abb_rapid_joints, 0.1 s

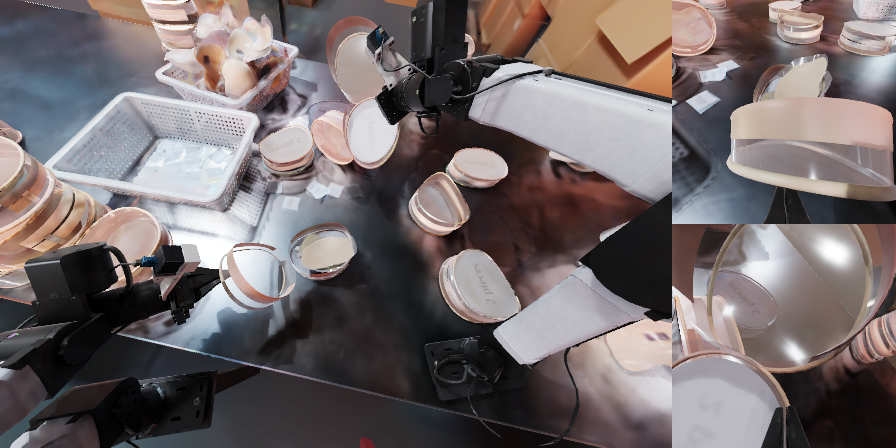R joints 17 106 92 -20 13 -27, 531 -188 247, 83 2 -55, 34 -80 48, 4. L joints 3 55 12 -7 60 44, 198 172 105, 37 -85 -38, -92 -40 1, 0. Camera 59 10 530, 47 -12 -87, -12 -99 7
T_ROB_R: MoveAbsJ [17.0,106.3,92.0,-20.3,13.0,-27.3], vmax, fine, tool0;
T_ROB_R: g_MoveTo 4.1;
T_ROB_L: MoveAbsJ [2.6,54.6,12.2,-6.6,59.8,43.5], vmax, fine, tool0;
T_ROB_L: g_MoveTo 0.0;

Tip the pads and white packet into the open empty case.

T_ROB_R: MoveAbsJ [12.4,111.3,97.1,-27.1,11.9,-15.7], vmax, fine, tool0;
T_ROB_R: g_MoveTo 0.0;
